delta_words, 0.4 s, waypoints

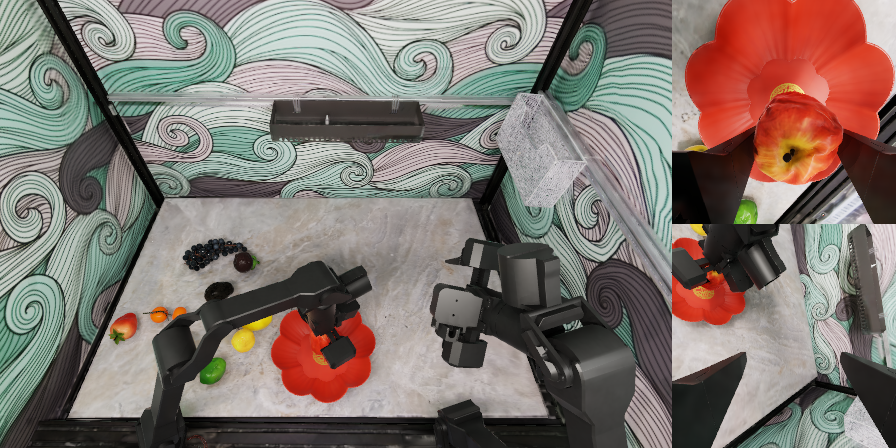R 184 513 293, -30 65 70, 19 -68 71, 86. L -31 788 324, -1 100 -1, 52 0 -86, 60. Camera 894, 0 76 65, 100 0 0

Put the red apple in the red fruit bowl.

R right 0 tipaway 0 close 1 L right 1 down 27 away 1 tipaway 0 close 41
